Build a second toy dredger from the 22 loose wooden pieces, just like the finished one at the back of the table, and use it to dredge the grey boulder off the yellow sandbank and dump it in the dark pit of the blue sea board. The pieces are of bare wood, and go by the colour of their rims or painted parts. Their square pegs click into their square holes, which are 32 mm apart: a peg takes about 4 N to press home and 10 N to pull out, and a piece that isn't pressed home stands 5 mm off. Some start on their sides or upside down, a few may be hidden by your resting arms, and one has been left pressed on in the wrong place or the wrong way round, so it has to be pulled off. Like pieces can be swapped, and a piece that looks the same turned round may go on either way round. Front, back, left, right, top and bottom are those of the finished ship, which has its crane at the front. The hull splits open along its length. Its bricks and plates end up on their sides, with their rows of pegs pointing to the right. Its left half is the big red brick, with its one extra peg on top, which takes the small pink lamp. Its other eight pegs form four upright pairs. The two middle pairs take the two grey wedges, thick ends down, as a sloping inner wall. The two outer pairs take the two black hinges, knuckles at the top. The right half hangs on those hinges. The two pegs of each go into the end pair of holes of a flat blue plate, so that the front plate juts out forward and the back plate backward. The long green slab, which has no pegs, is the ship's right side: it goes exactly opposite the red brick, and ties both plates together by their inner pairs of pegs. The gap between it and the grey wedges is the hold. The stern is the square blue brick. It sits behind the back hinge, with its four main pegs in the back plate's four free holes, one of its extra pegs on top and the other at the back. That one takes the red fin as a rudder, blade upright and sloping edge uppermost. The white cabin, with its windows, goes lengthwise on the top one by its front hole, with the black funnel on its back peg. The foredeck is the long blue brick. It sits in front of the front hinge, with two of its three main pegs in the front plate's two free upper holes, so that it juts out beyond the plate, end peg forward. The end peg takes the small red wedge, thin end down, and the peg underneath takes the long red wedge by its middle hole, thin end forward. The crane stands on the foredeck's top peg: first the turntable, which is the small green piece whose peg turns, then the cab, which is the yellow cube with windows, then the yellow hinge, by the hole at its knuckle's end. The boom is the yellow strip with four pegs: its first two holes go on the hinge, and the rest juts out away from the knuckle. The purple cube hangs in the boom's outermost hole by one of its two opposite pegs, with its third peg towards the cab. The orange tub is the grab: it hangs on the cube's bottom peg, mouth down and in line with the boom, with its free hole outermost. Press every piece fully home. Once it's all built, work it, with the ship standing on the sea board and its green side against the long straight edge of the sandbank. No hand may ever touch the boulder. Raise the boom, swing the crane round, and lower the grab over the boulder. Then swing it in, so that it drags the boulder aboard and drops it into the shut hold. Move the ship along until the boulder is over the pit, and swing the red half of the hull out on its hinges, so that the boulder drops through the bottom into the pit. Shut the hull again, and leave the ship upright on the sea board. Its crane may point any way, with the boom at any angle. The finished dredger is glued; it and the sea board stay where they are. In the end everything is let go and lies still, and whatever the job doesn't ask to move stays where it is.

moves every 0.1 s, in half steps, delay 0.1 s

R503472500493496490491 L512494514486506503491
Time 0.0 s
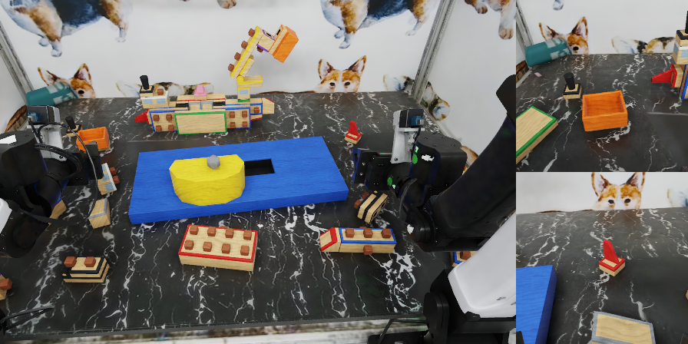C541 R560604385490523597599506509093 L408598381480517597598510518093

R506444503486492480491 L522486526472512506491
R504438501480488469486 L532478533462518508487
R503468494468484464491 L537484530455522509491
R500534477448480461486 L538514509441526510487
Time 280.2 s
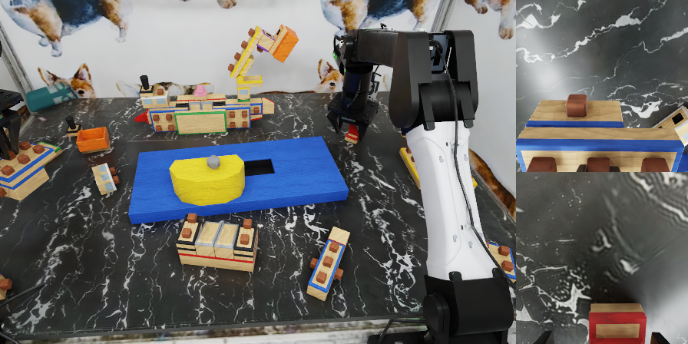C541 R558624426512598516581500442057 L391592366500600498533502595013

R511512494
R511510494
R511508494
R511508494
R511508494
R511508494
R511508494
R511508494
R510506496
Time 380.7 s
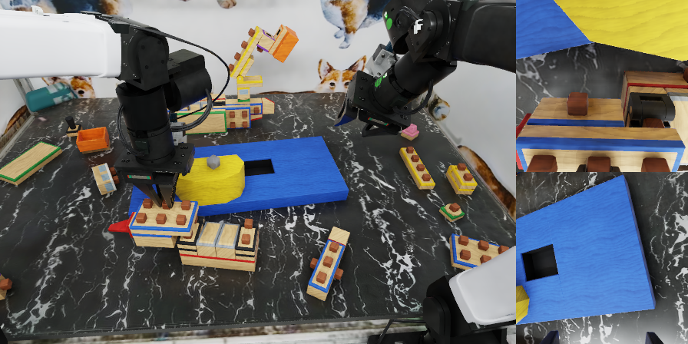C541 R540585377469584544592538494051 L463602345501600493600499494013

L509498506506498494490
L510492507506500494490
L509490506506500494490
L507490504504500496490
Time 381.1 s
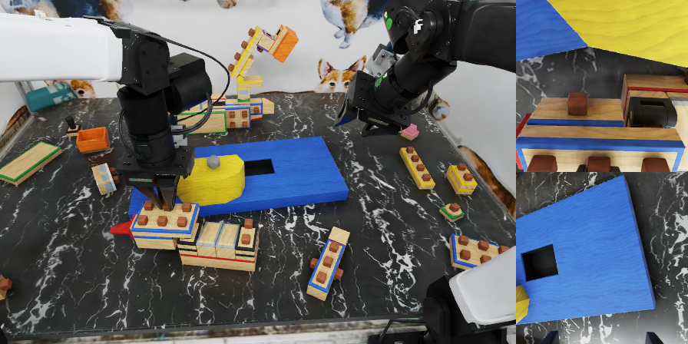C541 R540585377469584544592538494051 L463602345501600494600499494013

L507490504504500496490
L507490504504500496490
L507490504504500496490
L507490504504500496490
L507490504506500497490
L507490504506500497490
L506490506506498497490
L503490506504498496490
L503490506
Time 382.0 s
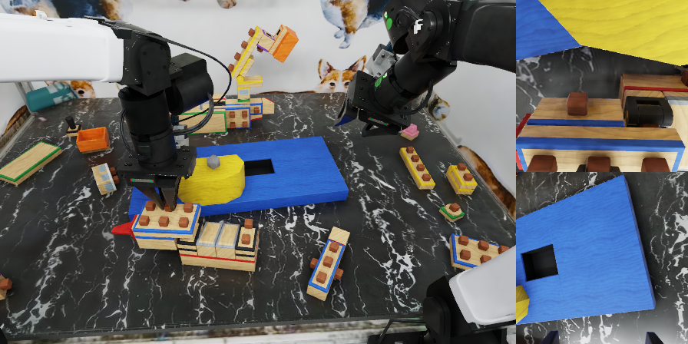C541 R540585377469584544592538494051 L464602345502600494600498493013

L503490506
L501492504
L501492504
L501492504
L501492504
L501492504
L500492503
L500494503
L500494503
L500494503
L500494503
L500494503
L503494503
L503494503501500499490
L503494503
L501494504
L501494504
L501494504
L503494503
L503494503
L503494503
L501494504
L503494503
L503494503
L503494503
L501494504
L503494503
L501496501
L501496501
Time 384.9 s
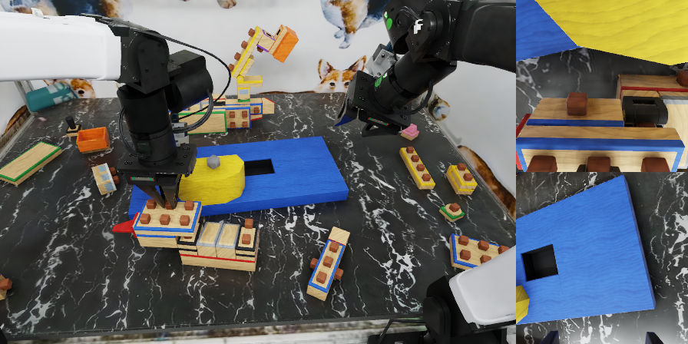C541 R540585377469584544592538494051 L464601345503600495600497494013

L500496503
L501496501
L501496501
L501496501
L501496501
L501496501
L501496501
L500496503
L500496503
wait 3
L501502501
L501506501
L500506500
L500508500
L500508500
L500508500
L500512500
L500514500
L500516500
L500518500
L500516500
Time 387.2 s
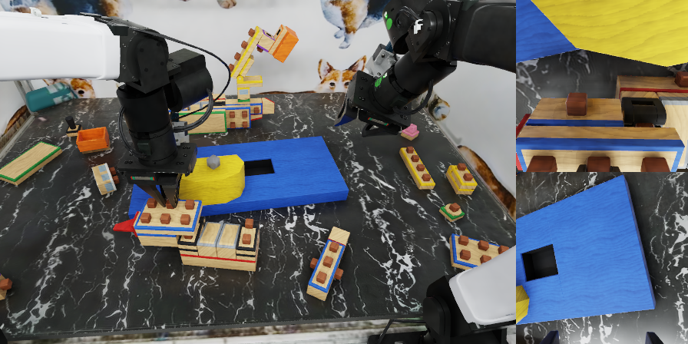C541 R540585377469584544592538494051 L464602346503600496600497493013

L500516500
L500514497
L500514497
L500514497
L499514499
L499512499
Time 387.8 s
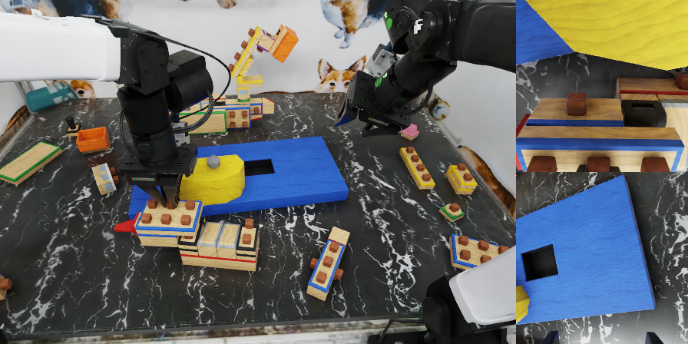C541 R540585377469584544592538494051 L464602346503600496600496493013

L499510499
L500508497
L500508497
L500508497
L499508499
L499508499
L499508499
L500508497
L500508497
L500508497
L499508499
L499508499
L499506499
L499506499
L499506499
L500506497
L500506497
L500506497
L491518497496500504490
L487528496494500509490
L484536496492500511490
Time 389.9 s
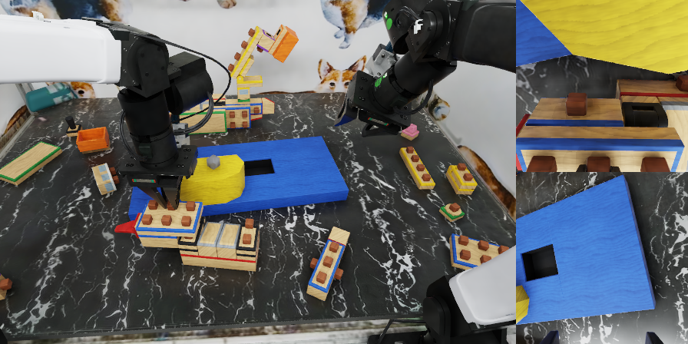C541 R540585377469584544592538494051 L464603346504600496600496494013

L482540496493500513490
L480544495492500514490
L477550492489500517490
L476552493490502519490
L472556492489502520490
L469560492489502523490
L467562491488500524490
L467562491488500524490
L467562491488500524490
L467562491488502524490
L467562491488502524490
L467562491488500524490
L469562489488500524490
L469562489488500524490
L467562491488500524490
L467562491488500524490
L467562491488500524490
L473550491489500520490
L480538492490500516490
L486526492492500511490
L491514494493500507490
L497504494494500503490
L503492497496500499490
L501480496
L500470497
L500472497
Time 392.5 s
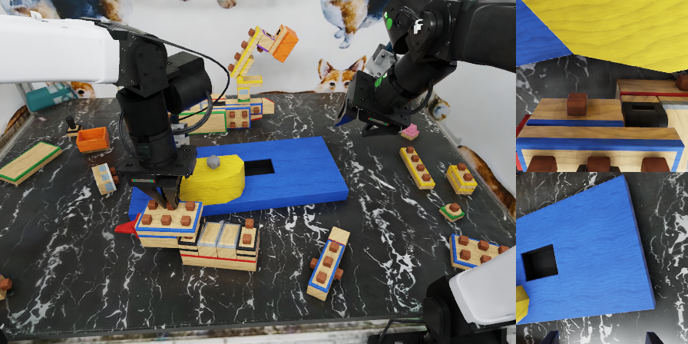C541 R540585377469584544592538494051 L464601346504600496600495493013

L500480497
L499490499
L499492499
L499490499
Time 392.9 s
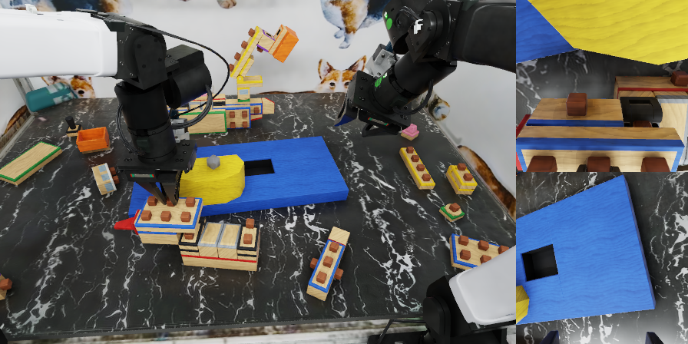C541 R540585377469584544592538494051 L465600346505600496600495493013

L499490499
L499492499
L499492499
L499492499
L499492499
L499492499
L499492499
L499494499
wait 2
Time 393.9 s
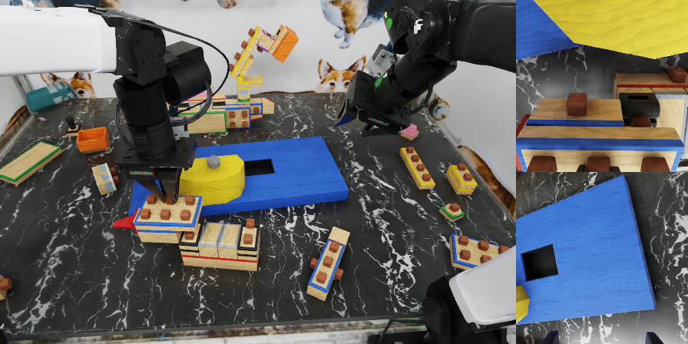C541 R540585377469584544592538494051 L465599346505600495600495493013

hold
hold
L499504501
L499504501
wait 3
L501504499503502506490
L506506494506504508490
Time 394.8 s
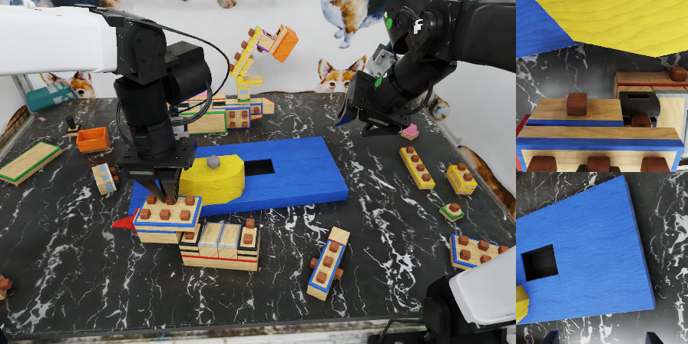C541 R540585377469584544592538494051 L465599345504600495600495493013

L506512494506504508490
L503516497504502507490
L500518500
L500518500
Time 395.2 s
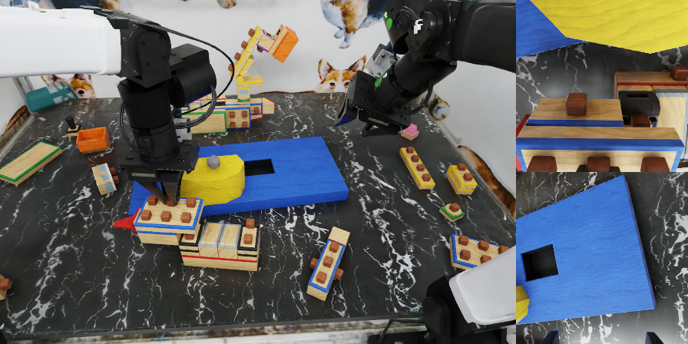C541 R540585377469584544592538494051 L465599345502600496600498492013

L500516500
L500514500
L499512499
L499512499
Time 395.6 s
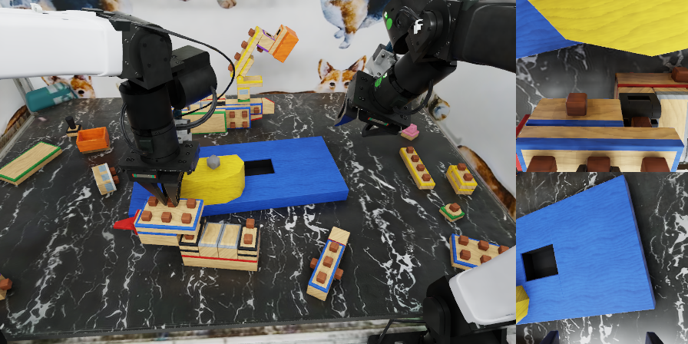C541 R540585377469584544592538494051 L465600345502600496600498492013

L500510500
L500506500
L500506500
L500506500
L500506500
L500506500
L500506500
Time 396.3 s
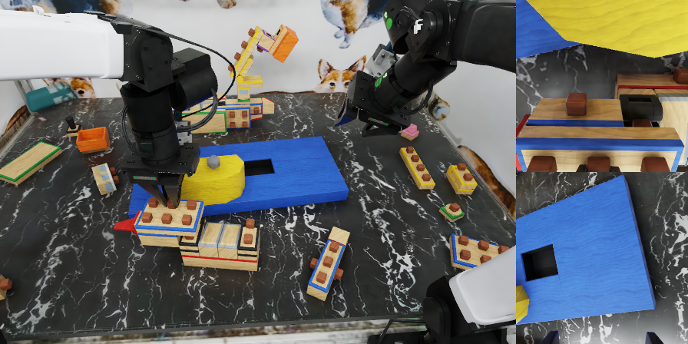C541 R540585377469584544592538494051 L465601345501600496600498492013

L500504500
hold
hold
hold
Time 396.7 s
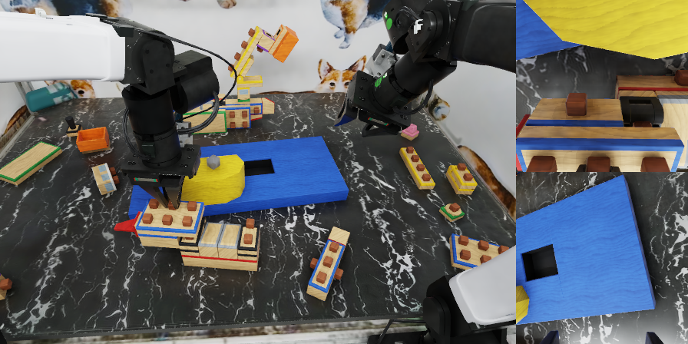C541 R540585377469584544592538494051 L465601345501600497600499492013

L499504499
L499506499
L499508499
L499504499
hold
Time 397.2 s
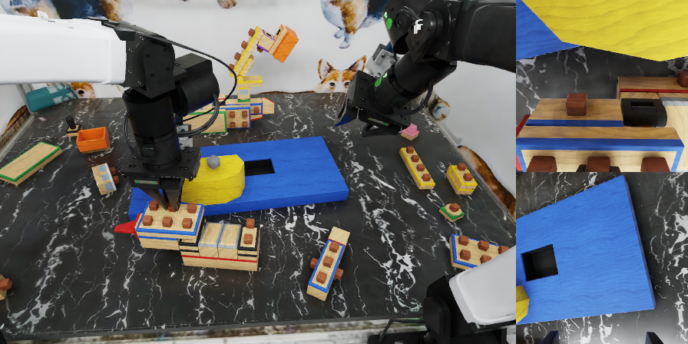C541 R540585377469584544592538494051 L465602345501600497600499492013

hold
L500502500
L500504500
L500506500
L500508500
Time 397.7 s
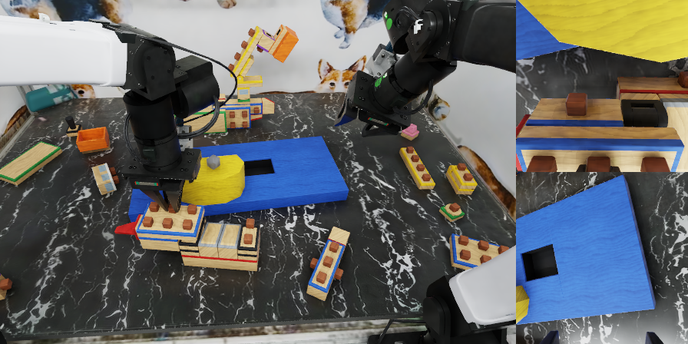C541 R540585377469584544592538494051 L465603345501600497600499492013

L500504500
hold
hold
hold
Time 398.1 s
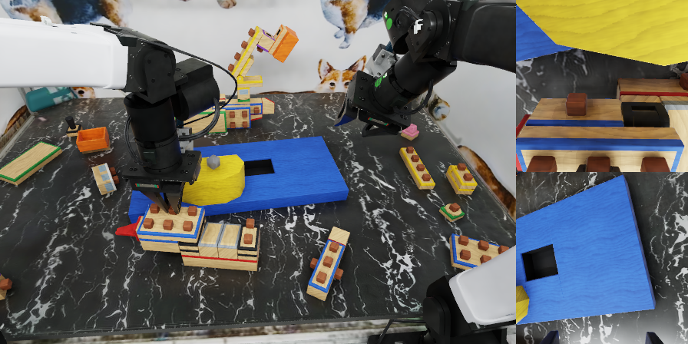C541 R540585377469584544592538494051 L465604345501600497600499492013

L493512499499500504490
L487522496496502507490
L484528496496502510490
L483530495495502511490
L479534493495500514490
L474538492493500516490
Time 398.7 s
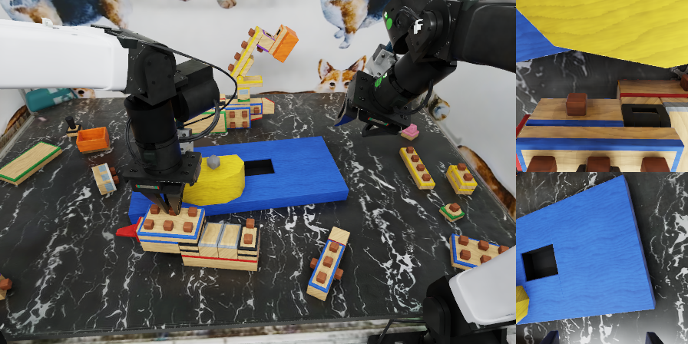C541 R540585377469584544592538494051 L465605345501600497600499492013

L473538491492500517490
L470540491492500520490
L467542488490500521490
L467544488489500523490
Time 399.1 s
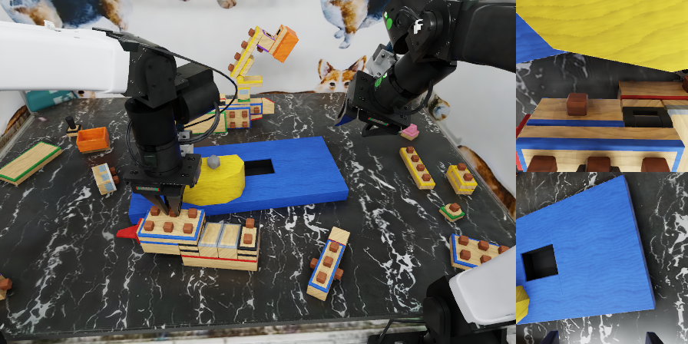C541 R540585377469584544592538494051 L465605345500600497600499492013

L467544488489500523490
L467544488489500523490
L467544488490500521490
L467544488490500521490
L467544488489500523490
L467544488489502523490
L467544488490500521490
L467544488490500521490
L467544488489500523490
L467544488489500523490
L472536489490500519490
L477528492493500516490
L483520495495500511490
L490514496496500507490
L494506497499500504490
L500498500500500500490
L500498500500500500521
L500498500499500501521
L500498500499500501517
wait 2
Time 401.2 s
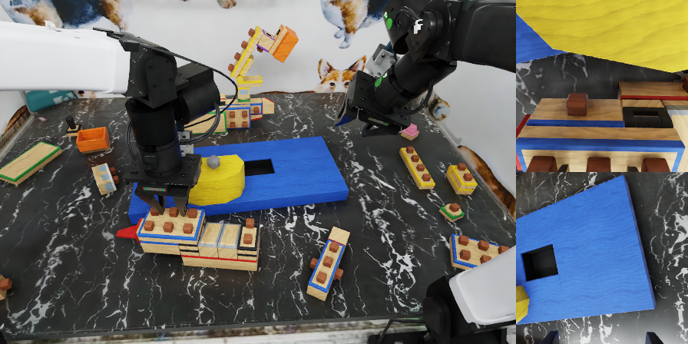C541 R540585377469584544592538494051 L465605345500600497600500492033

hold
hold
hold
hold
hold
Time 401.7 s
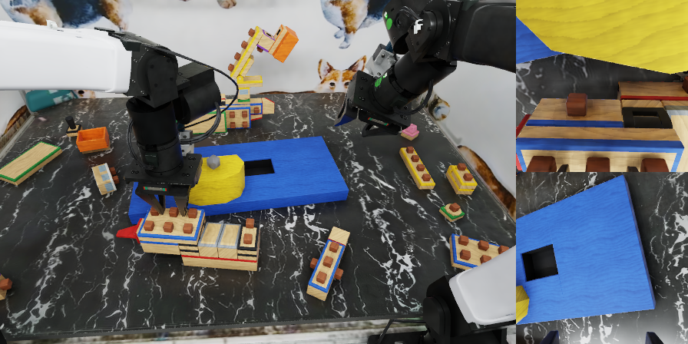C541 R540585377469584544592538494051 L465605345500600497600500492033

hold
hold
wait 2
R531502494497504494500
R562504490493508487500
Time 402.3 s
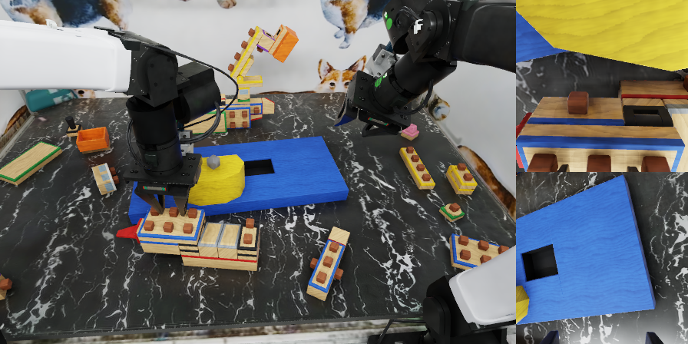C541 R542585377470585544593537492051 L465605344500600496600500492033

R575504486490510485500
R582508479487508482500 L500490500
R580512475487506482500 L500478500
R579518473486504480500 L499470501
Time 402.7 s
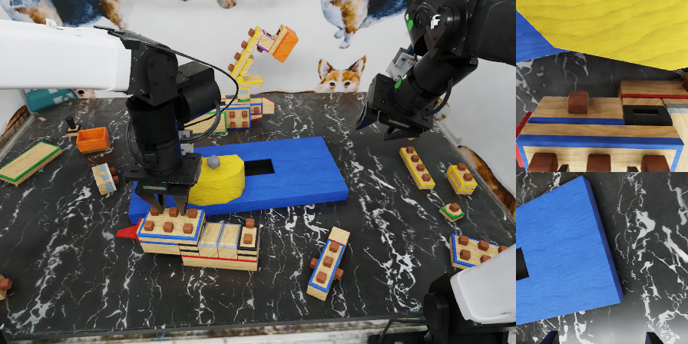C541 R555587375480589541594529484051 L465603345500600497600500492033

R579522467483504481505 L499452499
R579526462481502482505 L496438496
R574528460480502483500 L493432493
R573532453477502483500 L490456490
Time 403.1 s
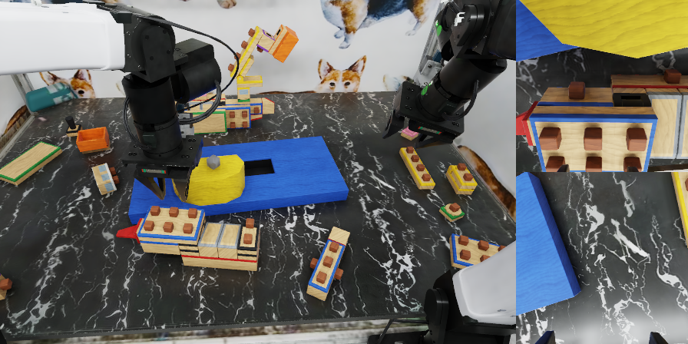C541 R566589372488592537595521478055 L467594346502600499600498492033

R570538445474502486500 L486484486494500506500
R567540442473502488500 L486502486494500506500
R564544434470502491500 L491504492
R561544428469500492500 L494504494
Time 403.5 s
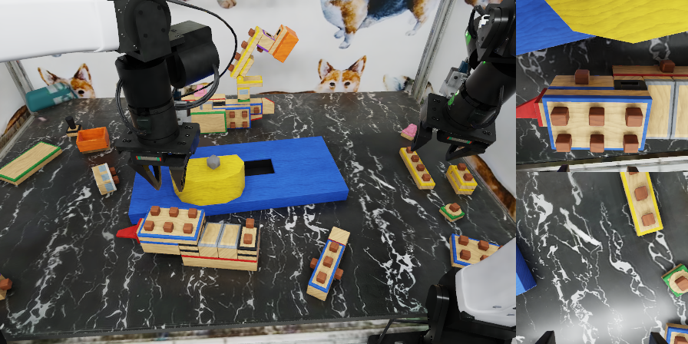C541 R578593366495596529595513472055 L466591345501600498600499492033

R555542428469500492500 L496504496
R552542423469500495500 L496504496
R545542421467498496500 L496504496
R542540421469500498500 L496504496
